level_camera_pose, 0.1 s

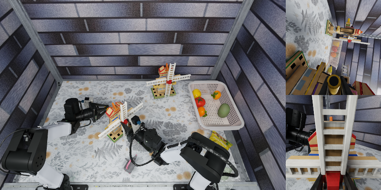R -89 698 401, -72 0 70, 70 6 71, 30. L -204 729 508, 81 25 52, 17 -97 20, 18. Camera 874, 0 77 64, 100 0 0
R478675350428500570570506571030 L449682377581525552517403520018

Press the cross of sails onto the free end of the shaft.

R476675351428499570570506571000 L449682377580525554517404520000
